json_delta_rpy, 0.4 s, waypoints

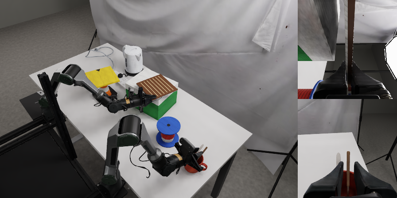R 360 -473 128, 94 -11 -32, -12 -99 0, 19. L 408 -115 190, 91 -41 -1, 1 0 100, 7. Camera -230 -798 1037, 49 55 -68, 75 -67 0

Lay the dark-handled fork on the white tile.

{"right": {"position": {"x": 41.7, "y": -5.2, "z": -16.7}, "rotation": {"roll": -0.1, "pitch": 0.7, "yaw": 0.6}, "grip": 0.18}, "left": {"position": {"x": -13.9, "y": -34.2, "z": 5.3}, "rotation": {"roll": 8.5, "pitch": -4.2, "yaw": -11.7}, "grip": 0.00}}
